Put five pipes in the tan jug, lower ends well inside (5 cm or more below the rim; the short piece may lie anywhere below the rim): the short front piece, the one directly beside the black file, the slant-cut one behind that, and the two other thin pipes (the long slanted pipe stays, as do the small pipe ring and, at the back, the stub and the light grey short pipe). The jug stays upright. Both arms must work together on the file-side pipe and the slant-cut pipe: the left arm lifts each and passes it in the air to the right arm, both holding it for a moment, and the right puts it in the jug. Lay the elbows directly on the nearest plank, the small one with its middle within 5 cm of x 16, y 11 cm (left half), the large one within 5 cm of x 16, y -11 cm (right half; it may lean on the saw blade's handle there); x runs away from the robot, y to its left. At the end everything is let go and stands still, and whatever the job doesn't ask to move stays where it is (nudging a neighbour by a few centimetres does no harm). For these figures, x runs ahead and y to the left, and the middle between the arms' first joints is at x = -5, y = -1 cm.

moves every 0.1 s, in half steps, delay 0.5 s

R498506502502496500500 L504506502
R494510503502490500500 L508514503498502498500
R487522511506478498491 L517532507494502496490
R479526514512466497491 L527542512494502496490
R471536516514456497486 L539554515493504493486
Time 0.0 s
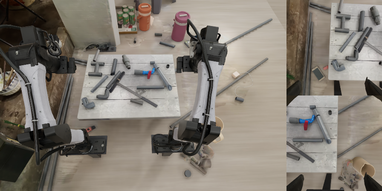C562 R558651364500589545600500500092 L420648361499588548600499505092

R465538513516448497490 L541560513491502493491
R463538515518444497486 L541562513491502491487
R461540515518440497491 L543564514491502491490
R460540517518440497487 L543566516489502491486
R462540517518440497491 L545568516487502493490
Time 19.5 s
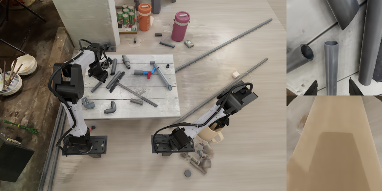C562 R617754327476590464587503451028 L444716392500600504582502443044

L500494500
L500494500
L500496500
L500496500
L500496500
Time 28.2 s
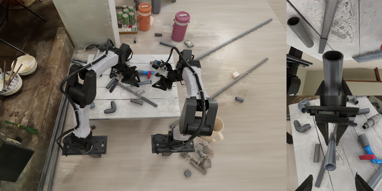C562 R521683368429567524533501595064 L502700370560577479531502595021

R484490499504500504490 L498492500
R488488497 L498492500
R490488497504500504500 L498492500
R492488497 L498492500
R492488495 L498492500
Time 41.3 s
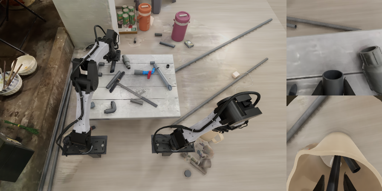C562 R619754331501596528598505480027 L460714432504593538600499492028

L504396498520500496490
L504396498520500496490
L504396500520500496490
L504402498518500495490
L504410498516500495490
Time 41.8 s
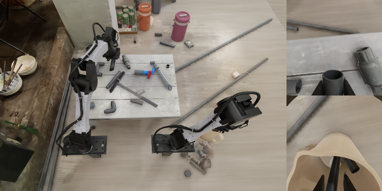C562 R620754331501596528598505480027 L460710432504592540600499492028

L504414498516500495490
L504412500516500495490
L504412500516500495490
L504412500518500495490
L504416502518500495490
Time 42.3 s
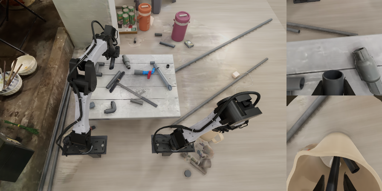C562 R620754331501596528598505480027 L460707432505591541600499492028

L504432500514500497490
L502464500508500499490
L500494500
L500510500
L500510500
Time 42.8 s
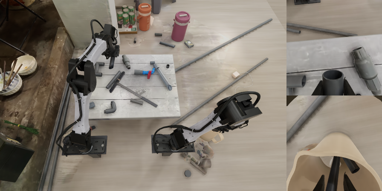C562 R620754331501596528598505480027 L460703432505590544600498492028

L500510498
L500510498
L500510498
L500506500
L500506500
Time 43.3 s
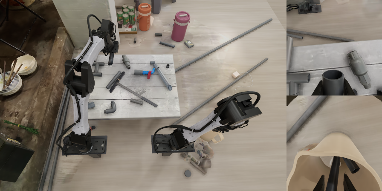C562 R620754331501596528598505480027 L461695432506587549600497492028

L500506500
L500506500
R504492500500500498500 L504502494496496498490
R508484503500500494500 L507500489494494498490
R516462505503500490500 L518496473489484493490
R523442508503500486500 L531490462485476489490
R528418506505500484505 L546486454483468485490
R528408506505500484505 L554478454485462483490
R519406508505498486510 L554478452485456483490
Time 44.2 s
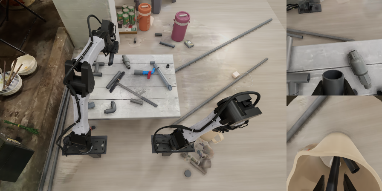C562 R620754331501596528598505480027 L460695431506588547600497493028

R511406507505496490507 L552478452486452481490
R491416511507490493508 L550480452486450481490
R476424518508484495505 L550480452486450481490
R456434526512474497507 L552478450484452481490
R443442529514468499505 L556476448484452479490
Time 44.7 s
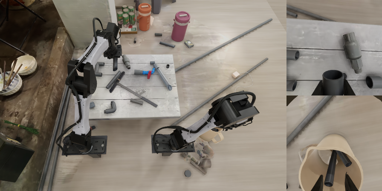C562 R622743332505595529598501480033 L466698420505594533599492508028

R435446531516464501506 L558476449484452477490
R425452530518462503500 L559478445484452477490
R419456529518462503506 L557480440482452476490
R415456527518460505505 L556482432478452478490
R413456527518462505507 L554484426476452478490
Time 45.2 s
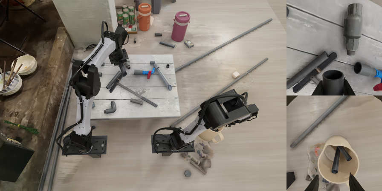C562 R617729334502595532599502487046 L474700408504598518592489538028

R417458527518462505500 L556488424474452478490
R415458527518462505506 L556488424474452480490
R416460525517462507500 L556488424474452480490
R416458525520462506506 L554490424474452480490
R418456525520464506500 L556490426474452478490
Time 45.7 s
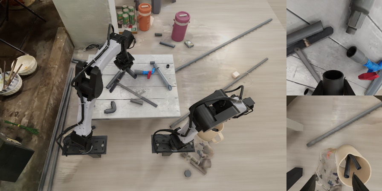C562 R603718340491592539599506509055 L484701397512599508576486563028

R418454525520464506506 L554488434476456478490
R420454525519464508500 L551488436476458480490
R421454528520464506500 L540486449479466484490
R425450530522464506500 L531484460483474487490
R429444532522466504500 L522482476491484491490
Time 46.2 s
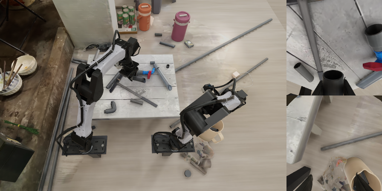C562 R587710346476587542594510533065 L493703382521598496554492584028

R429442532522466506500 L515482483495490494490
R427444532522466506500 L513482489498496494490
R427444530524468506500 L511482489
R427444528523468508500 L509482491
R425442528521468508500 L509482491
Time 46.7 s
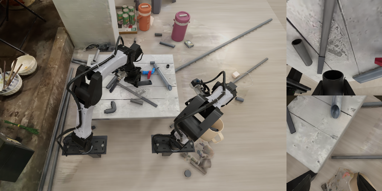C562 R569701350459582541582512556069 L500704373531594489533500594028

R425442528521468508500 L507484493
R423442528521468510500 L504492494
R424442524519468512500 L502498496
R424442524517470511500
R426446524517470511500
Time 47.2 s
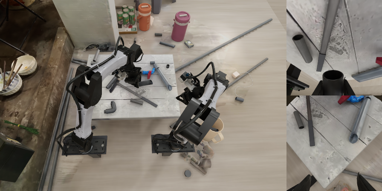C562 R556693355448577538568510573069 L501704372532594489531501595028

R426450524515470513500
R428466522509476513500
R430480520507480511500
R438502519503490510500
R444516521501496508500
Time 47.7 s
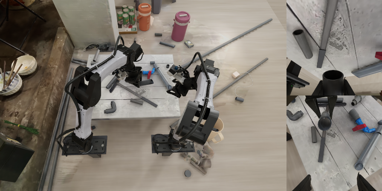C562 R540683361437571532548503588069 L502702371534593489531499595028

R463520509495500508500
R468532497489502507500
R472534500492504505500
R470536498490504505500
R478530494490504503500
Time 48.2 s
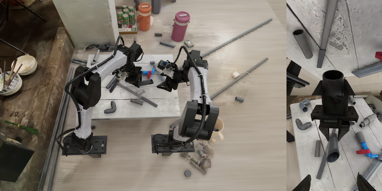C562 R526678366430566527533496594069 L502702371534593489531499595028

R484528497490504503483
R488526497492504501483
R488528497494502502491
R488530497492502499500
R490530495492502499500
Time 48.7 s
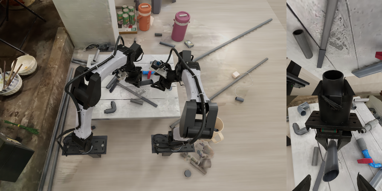C562 R519682368428564526532497595069 L502702371534593489532499595028

R492528495494502500500
R492528495494502500500
R494524496494502500500
R498520494494502500500
R502520494494502500500
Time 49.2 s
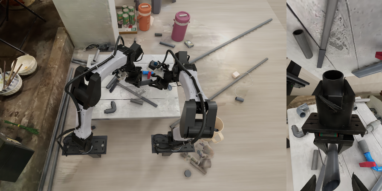C562 R516684369427563526532498595053 L502702371534593489532499595028

R502518494
R502520494
R502518494
R502514494
R502508498
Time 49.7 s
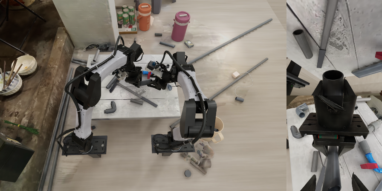C562 R515685369427563526533498594053 L502702371534593489532499595028

R500504500
hold
hold
hold
R500500500500500500461
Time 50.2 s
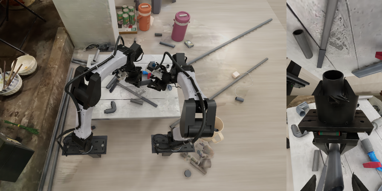C562 R515687368428564525533500594053 L502702371534593489532499595028

R500500500500500500461
R500500500500500500481
R500500500500500500487
R500500500500500500487
R500500500500500500487
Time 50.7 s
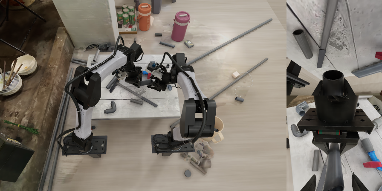C562 R515687369428564525533500594034 L502702371534593489532499595028

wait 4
L500500500500500500533
L500500500500500500533
L500500500500500500520
hold
hold
hold
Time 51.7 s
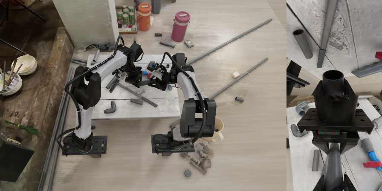C562 R515687369428564525533500594028 L502702371534594489532500595033

R502498498 L496492500
R504496496 L494486502
R512488495 L487466507
R521480492 L483446513
R535466491 L482436527510510495500
R546448498508500501490 L479436538517518493500
R556440503512506499490 L470458542521530492500
R562442503512510497490 L468478544523538492500
